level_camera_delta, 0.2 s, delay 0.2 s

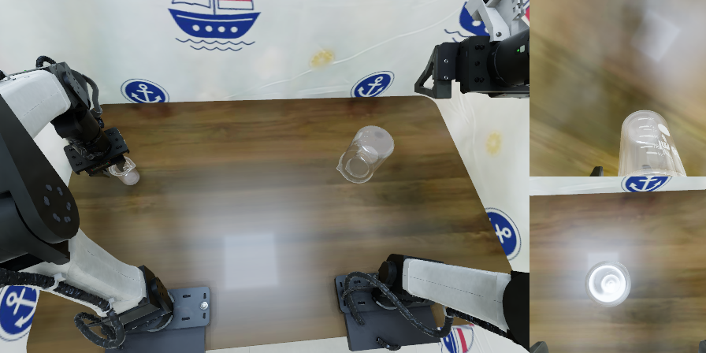R 300 291 303, -4 88 48, 100 1 6, 94. L -313 547 275, -7 100 -3, 82 7 56, 24. Camera 607, 4 90 44, 100 -5 0

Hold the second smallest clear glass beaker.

R500500500 L500500500500499500476
